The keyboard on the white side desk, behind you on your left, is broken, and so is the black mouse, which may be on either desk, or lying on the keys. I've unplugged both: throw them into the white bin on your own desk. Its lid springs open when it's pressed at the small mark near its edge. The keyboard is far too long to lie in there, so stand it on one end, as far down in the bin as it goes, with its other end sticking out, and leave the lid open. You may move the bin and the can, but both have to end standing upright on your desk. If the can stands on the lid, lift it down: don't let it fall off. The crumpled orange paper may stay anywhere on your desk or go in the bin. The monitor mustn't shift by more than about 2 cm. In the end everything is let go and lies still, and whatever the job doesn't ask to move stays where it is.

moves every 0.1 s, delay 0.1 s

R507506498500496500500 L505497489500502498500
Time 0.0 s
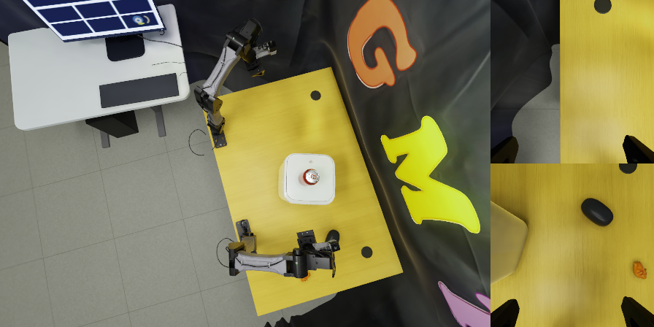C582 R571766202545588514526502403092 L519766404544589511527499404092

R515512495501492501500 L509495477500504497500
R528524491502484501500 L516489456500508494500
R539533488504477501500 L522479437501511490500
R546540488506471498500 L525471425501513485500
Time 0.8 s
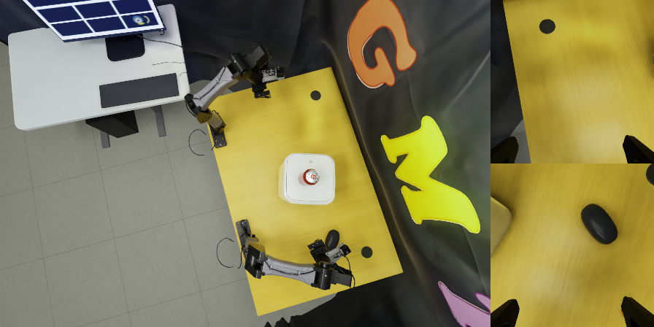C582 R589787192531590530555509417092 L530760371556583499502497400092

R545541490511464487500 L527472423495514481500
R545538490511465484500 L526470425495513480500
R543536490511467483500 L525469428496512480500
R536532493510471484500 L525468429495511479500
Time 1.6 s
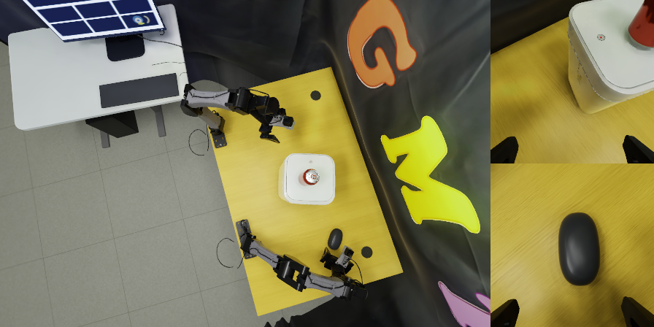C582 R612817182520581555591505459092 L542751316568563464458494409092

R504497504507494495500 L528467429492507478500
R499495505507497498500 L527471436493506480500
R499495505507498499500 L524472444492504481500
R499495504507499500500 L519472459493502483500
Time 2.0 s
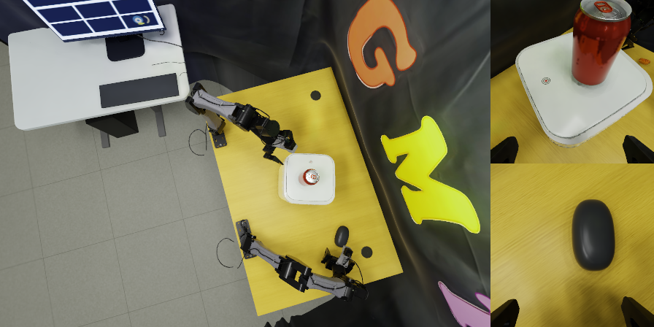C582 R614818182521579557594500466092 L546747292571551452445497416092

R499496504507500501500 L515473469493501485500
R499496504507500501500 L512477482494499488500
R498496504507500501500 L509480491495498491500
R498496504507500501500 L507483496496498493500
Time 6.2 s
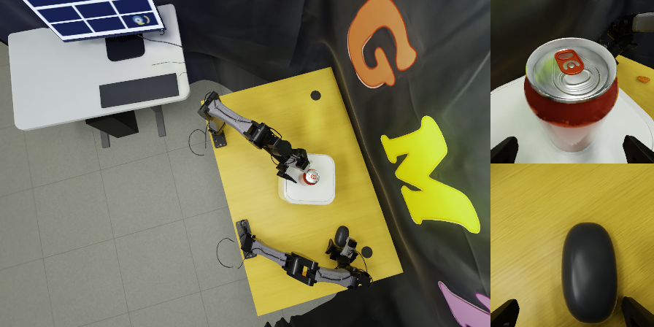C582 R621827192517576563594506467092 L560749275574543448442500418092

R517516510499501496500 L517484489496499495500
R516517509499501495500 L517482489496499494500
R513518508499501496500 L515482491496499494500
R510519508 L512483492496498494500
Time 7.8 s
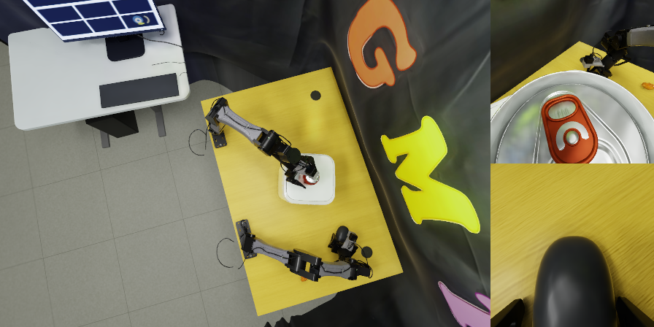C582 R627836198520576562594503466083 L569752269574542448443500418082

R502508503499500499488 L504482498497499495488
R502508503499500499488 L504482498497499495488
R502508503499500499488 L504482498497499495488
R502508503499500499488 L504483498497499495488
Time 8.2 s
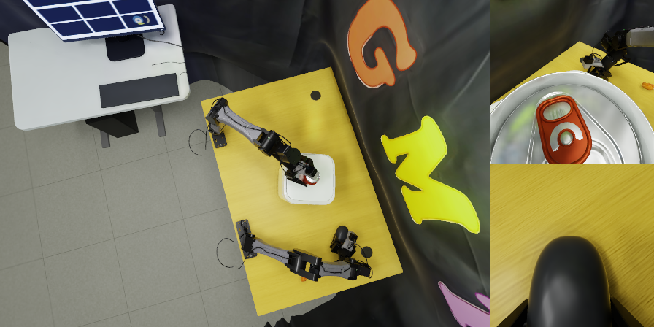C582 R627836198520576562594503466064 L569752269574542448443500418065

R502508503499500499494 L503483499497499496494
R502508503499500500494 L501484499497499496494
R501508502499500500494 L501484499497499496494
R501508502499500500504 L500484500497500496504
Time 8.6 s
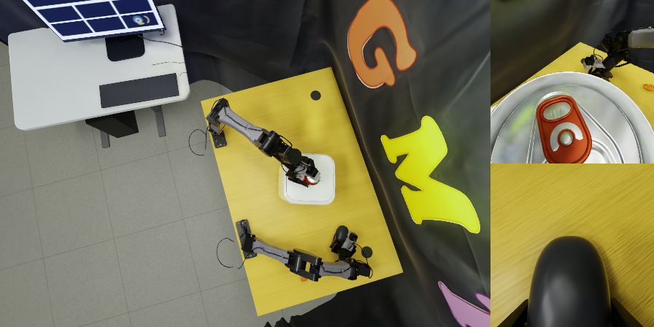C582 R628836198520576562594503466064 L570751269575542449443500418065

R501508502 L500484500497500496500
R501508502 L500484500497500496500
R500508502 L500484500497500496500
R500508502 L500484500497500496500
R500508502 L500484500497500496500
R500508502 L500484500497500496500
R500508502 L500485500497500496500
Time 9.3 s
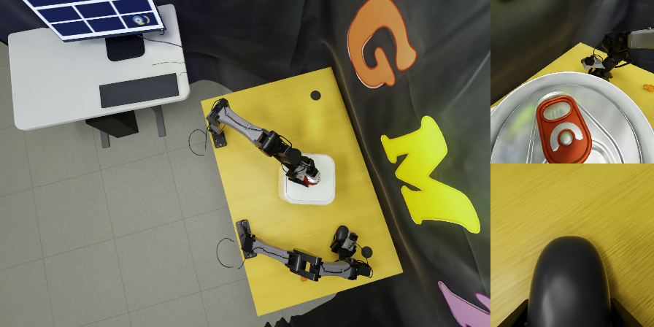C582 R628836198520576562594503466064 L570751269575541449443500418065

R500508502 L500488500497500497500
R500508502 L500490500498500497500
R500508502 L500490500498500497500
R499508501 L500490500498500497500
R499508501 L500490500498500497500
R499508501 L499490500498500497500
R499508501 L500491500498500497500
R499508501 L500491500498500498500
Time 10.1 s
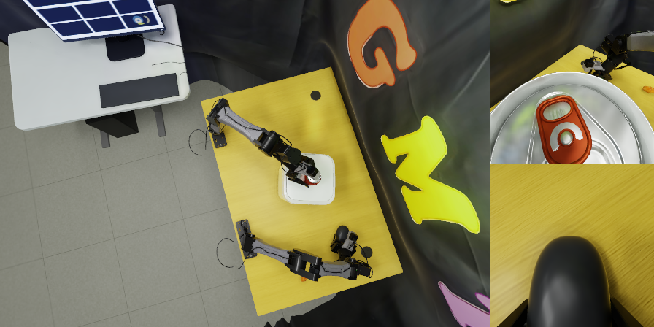C582 R628836198521575562594503465064 L570750269575541448443500418065

R499508501 L499492500
R499508501 L499492500
R499508501 L499494500
R499508501 L499494500
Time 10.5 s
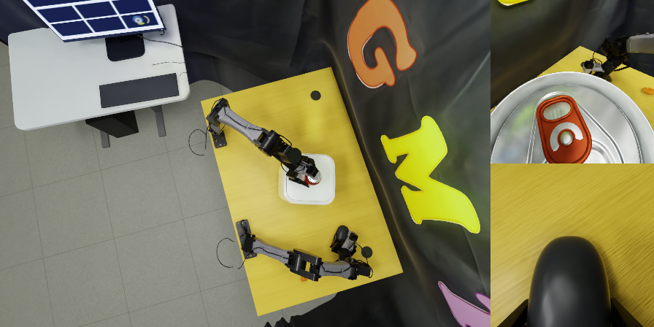C582 R628836198521575562594503465064 L570749269576540448443500418065

R499508501 L499494500
R499508501 L499495500
R499508501 L499496500
R499508501 L499496500
R499508501 L499496500
R499508501 L499496500
R499508501 L499496500
R499508501 L499496500
R499508501 L499496500
R499508501 L499496500
R499508501 L499496500
R499508501 L499496500
R499508501 L499497500
R499508501 L499497500
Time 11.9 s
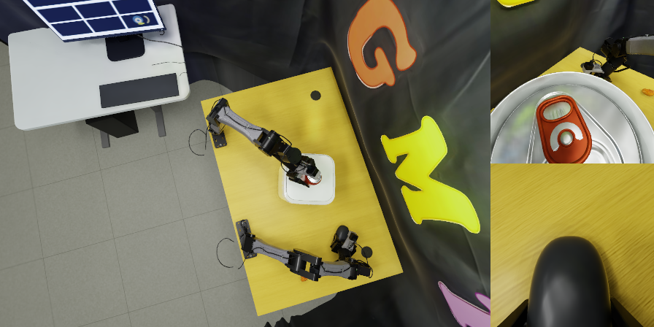C582 R628836198521575563594503465064 L570749269576539448443500418065

R499508501 L499498500
R499508501 L499498501
R499508501 L499498501
R499494501 L499485501498500497500
R499480501 L499471502496500495500
R499460501 L500456518495498493500
R500440500499500499500 L502449534496497492500
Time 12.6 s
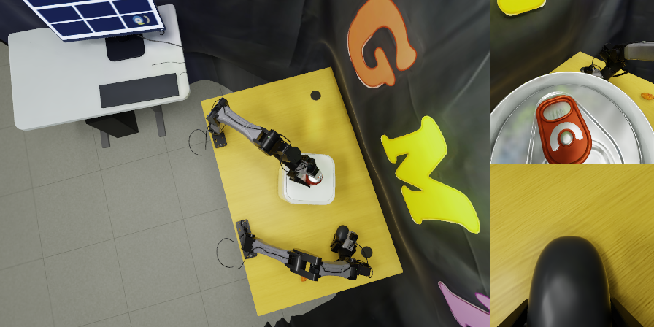C582 R628836198521575563594503465064 L570746268577537447443500418065

R501421498500504495500 L503462556499496496500
R497411497501507493500 L503475576501495499500
R493402500502510491500 L499489584504496502500
R493391501503511488500 L494496581505498502500
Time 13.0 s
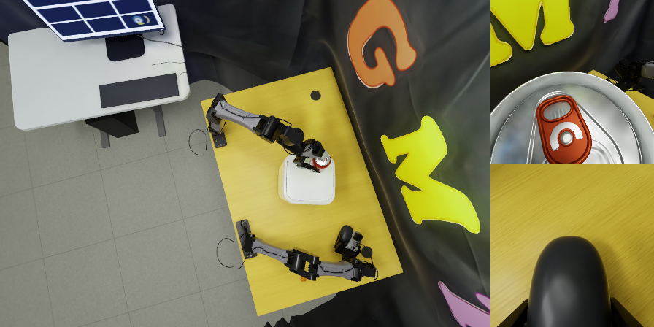C582 R629826200521575562593503465064 L575731282583526452450499413065

R491390505504511487500 L495516569506501503500
R488396508505510488500 L499537561506503505500
R485402512506510489500 L506565546506505507500
R484403514506510488500 L513578533505506506500
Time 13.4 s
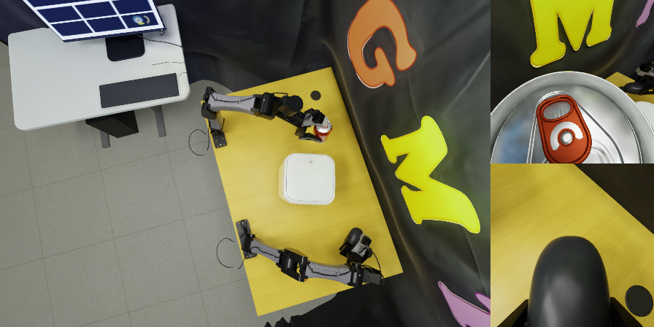C582 R629799200537571559589492454064 L577729314589526462461501408065

R483399516507510486500 L515583520503507503500
R481396515506510485500 L514577514502508499500
R481394515506510483500 L512568510502508496500
R482394514506510482500 L513563510502507493500
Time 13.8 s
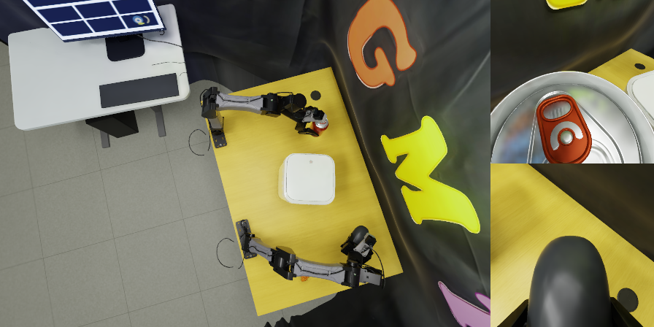C582 R625779205546566559584489446064 L582758325586535464462499408065

R480395513506511481500 L515568511502506493500
R479397511505511480500 L516579511502505496500
R481409507503511481500 L513589510502505500500
R484417504502510481500 L509591510501504501500
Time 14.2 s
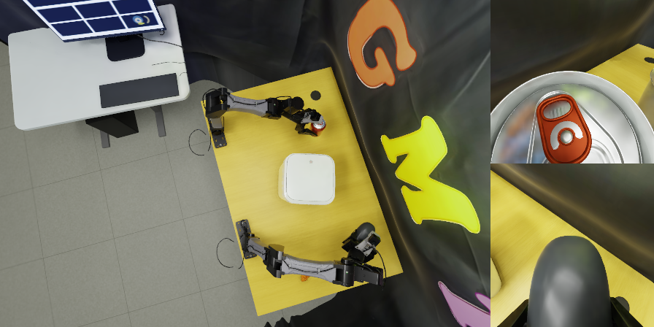C582 R621759211556558559578487439064 L587777330588531464461501408065

R489435498501508483500 L503583507501504501500
R492447495500507485500 L499576505501504502500
R494453493499505486500 L496563502501505502500
R494455493498504485500 L494556500501505502500
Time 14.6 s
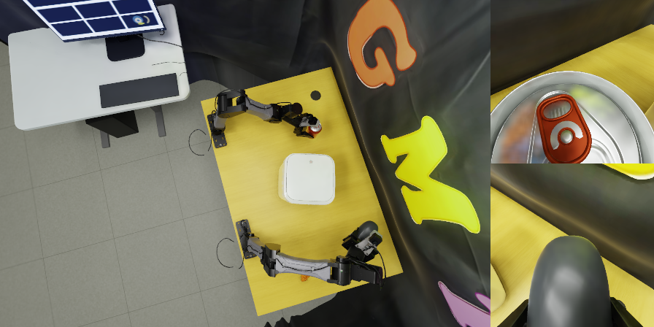C582 R620752213560555558575486436064 L590802334587534465463500407065

R493454493498504485500 L492549499501505502500
R493455493498504485500 L490548498501505503500
R493455493498504485500 L488545498501505504500
R493455494498503485500 L486543498501504505500
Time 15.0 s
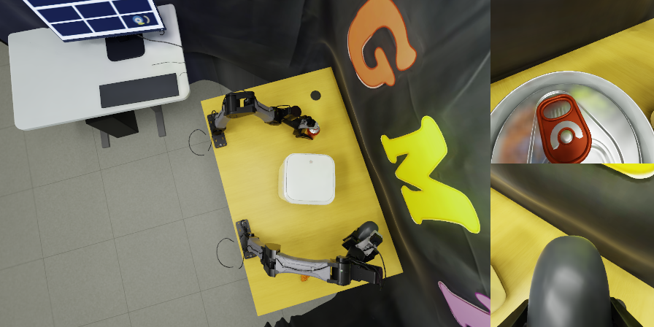C582 R620752213560555558575487435064 L591812334588533465463500407065

R493455494498503485500 L485542497501504506500
R493455494498503485500 L485542497501504507500
R493455494498503485500 L485538497501504507500
R493455494498503485500 L485534498501504507500
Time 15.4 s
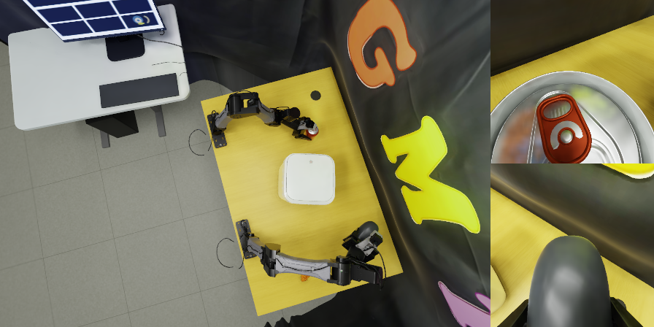C582 R620752213560555558575487435064 L591816334588533465463500407065

R493455494498503485500 L484530498501504507500
R493457494498503486500 L485529497501504507500
R494465495498502488500 L485529497501504507500
R497481497499501493500 L484530497501504507500
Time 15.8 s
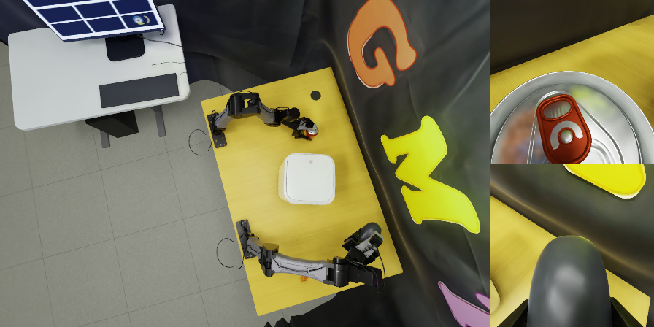C582 R618744213566550556572479434064 L591817334588533465463500407065

R501497497 L485530497501504507500
R504503497 L484530498501504508500
R504504497 L484530497501504508500
R504504497 L484531497500504508500
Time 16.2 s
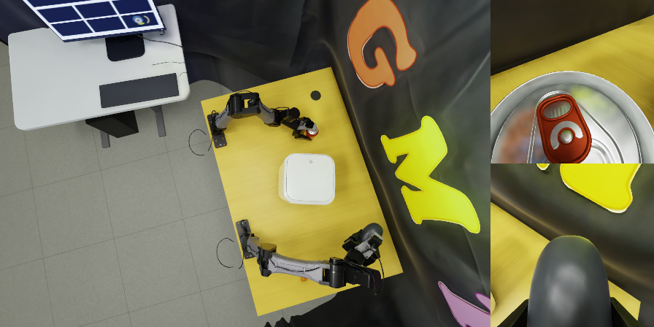C582 R617740213568547556571475434064 L591817334588533465463501407065

R503504497 L484531498500504508500
R503504497 L484531498500504508500
R503504497 L484530497501504508500
R504504498 L484531497501504508500
R504504497 L484531497500504508500
R503504497 L484530497500504508500
R500500500 L500500500500500500500
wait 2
L499502502
L498504502
L498504501
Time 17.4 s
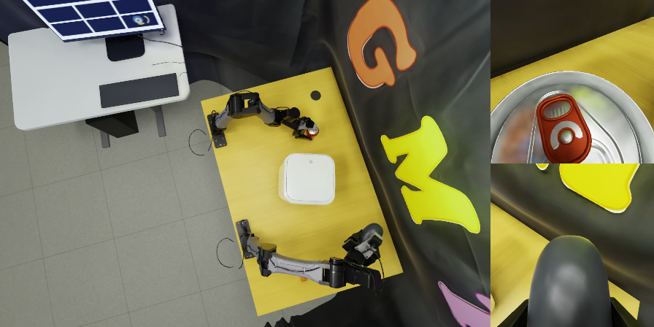C582 R617739213568547556571475434064 L591816334588532465463501407065

R500502499 L498504501
R500503499 L498504501
R500503500 L498504501
R500503500 L497510501500500503500
R500503500 L496515500500500504500
R500503500 L496515500500500504500
R500503500 L496518500500500505500
R500503500 L495522501500500506500
R500503500 L495525501500500507500
R500503500 L495525501500500507500
R500503500 L495527500500500507500
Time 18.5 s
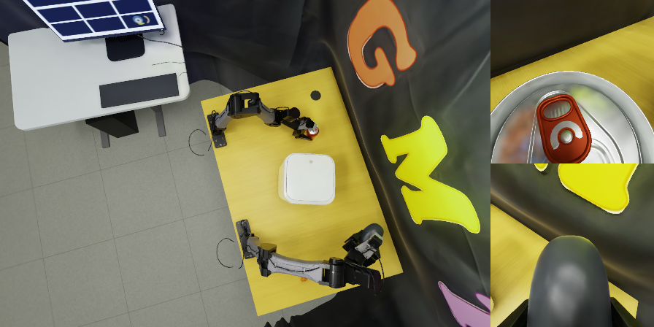C582 R617739212569547555570475434064 L591816334588532465463501407065

R500503500 L494528500500500508500
R500503500 L494529500500500508500
R500503500 L494528501500500508500
R500503500 L494526501500500507500
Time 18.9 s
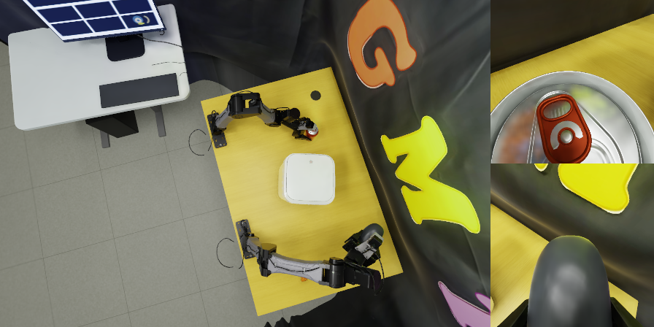C582 R617739212569547555570475434064 L591818334588533465463500407065

R500503500 L494524501500500507500
R500502500 L494522500500500506500
R500502500 L494522500500500506500
R500502500 L494522500500500506500
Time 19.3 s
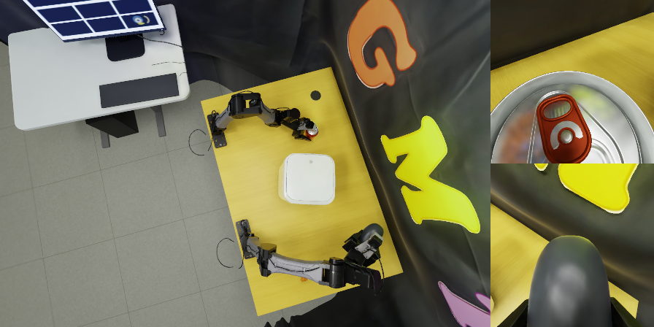C582 R617739212569547555571475434064 L591819334587534465463500407065

L494522501500500506500
L494522500500500506500
L494519500500500506500
L495516500500500505500
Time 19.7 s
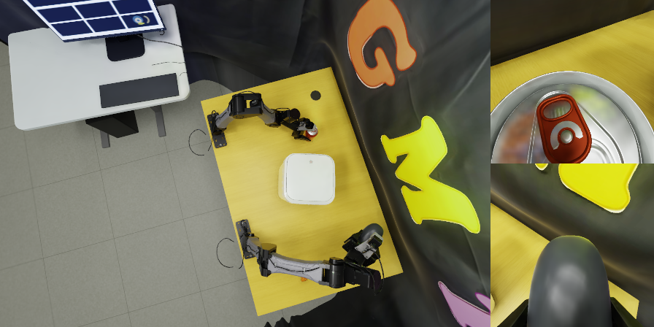C582 R617739212569547555571475434064 L591821334587535465463500407065

L495515500500500505500
L495515500500500505500
L495515500500500505500
L495515500500500505500
L495514500500500505500
L495514500500500504500
L495513500500500504500
L495512500500500504500
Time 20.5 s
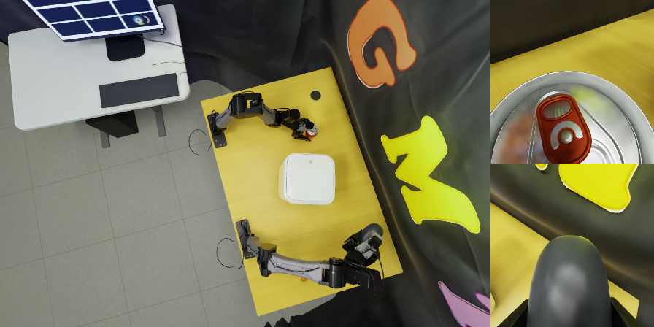C582 R617739212569547555571475434064 L591822334587536466463499407065

L495511500500500504500
L495510500500500504500
L495510500500500504500
L495510500500500504500
L495510500500500503500
L495510500500500504500
L495510500500500504500
L495510500500500504500
L495510500500500503500
L495510500500501503500
L495509500
L495509499500500503500
L496509500
L496509500
L495509500
L495509500
L495508500
L495509500
L495509499500501503527
L495509500500501503527
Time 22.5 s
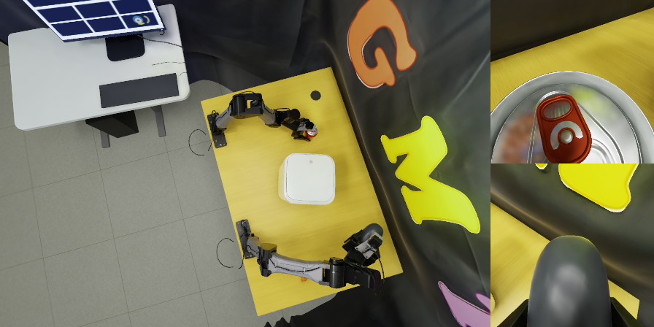C582 R617739212568547555571475434064 L591822335587536466463499407070

L495509500500500503517
L495511500500500504500
L494513500500500505500
L494514499500500505500
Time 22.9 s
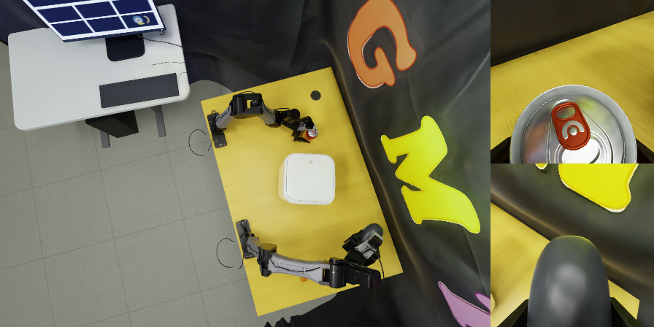C582 R617739212568547555571475434064 L591821335587534466463500407091

L494514499500500506500
L493514500500500506500
L483506505500500506500
L473498509500500506500
L456485514500500506500
L445474518500501506500
L444469513500503508500
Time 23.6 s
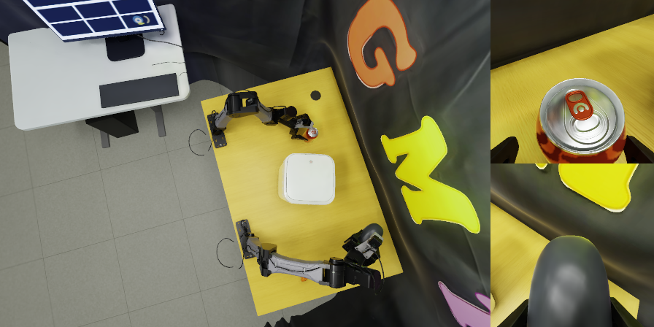C582 R617739212568547555571475434064 L588818337588534468466500406091

L446472506500504512500
L457474487500506518494
L465475474500507522494
L475468463500507524488
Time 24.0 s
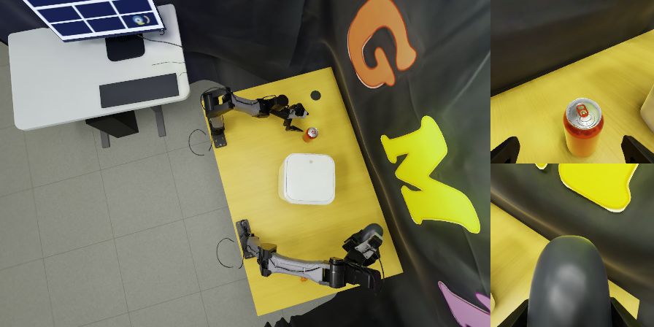C582 R617739212568547555571475434064 L576794343590530470468503405088

L479459457500506524488
L477458458501504524488
L475460462502501525488
L473466463503499526488
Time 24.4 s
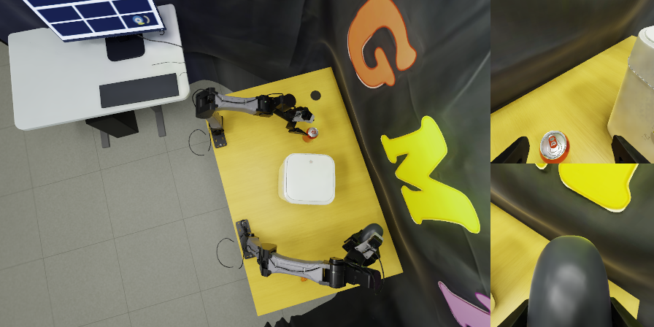C582 R617739212568547555571475434064 L575769328586535462459502409070

L472470462503498526488
L474489455505498528488
L478511450507498531488
L481537448510498532488
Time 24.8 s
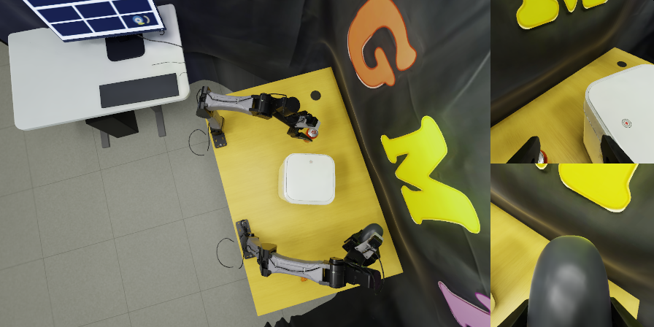C582 R617739212568547555571475434064 L571742311583538459455502411052

L482549451512497531488
L484552466513496527488
L486547479512495522488
L488539496510495518488
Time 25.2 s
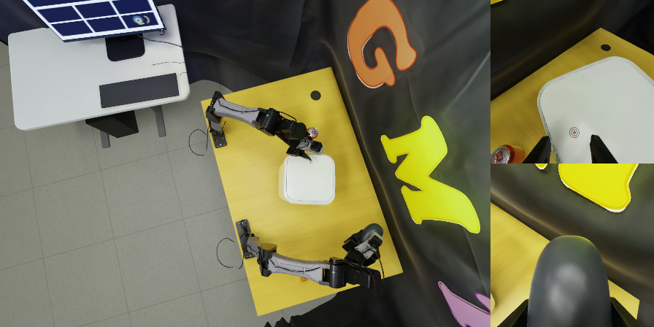C582 R617739212568547555571475434064 L569745292573554459452499413033

L489531505508495514488
L490526508507496512488
L491524507506497511488
L491523505505498510490
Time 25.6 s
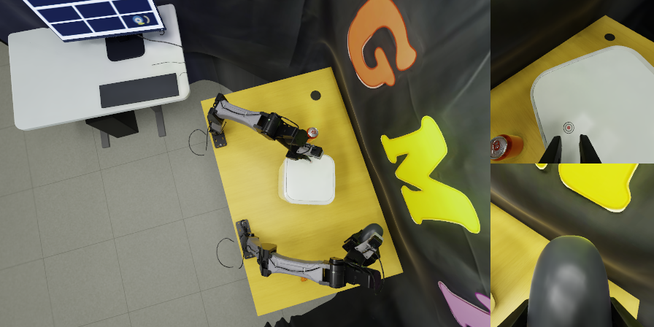C582 R617739212568547555571475434064 L569748291572559463454500411017

L492523504505498510493
L492524503505499510495
L492524503505499510500
L492524503505499510500
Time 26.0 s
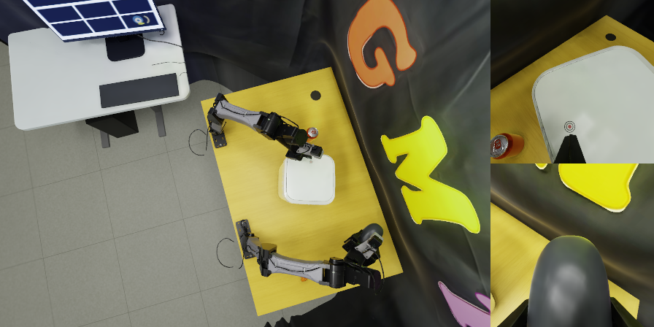C582 R617739212568547555571475434064 L568748291572559464455500411000

L492524503505499510500
L492524503505499510500
L492524503505499510500
L492522503505499509500
L493517503504499507500
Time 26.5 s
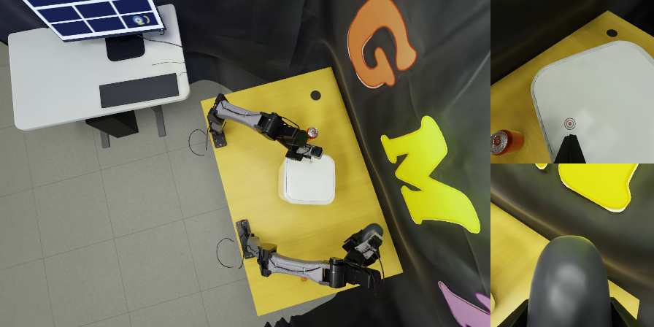C582 R617739212568547555571475434064 L568751291570562465455500411000

L494511502503500505500
L495507502502500504500
L495507502502500503500
L496506502
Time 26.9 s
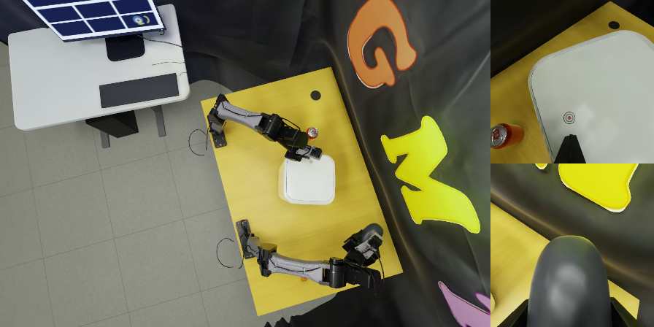C582 R617739212568547555571475434064 L567753291568565466456500410000

L496506502
L496506501
L496506501
L496506501
L496506501
L496506501
L496505501
L497505502
L498503502
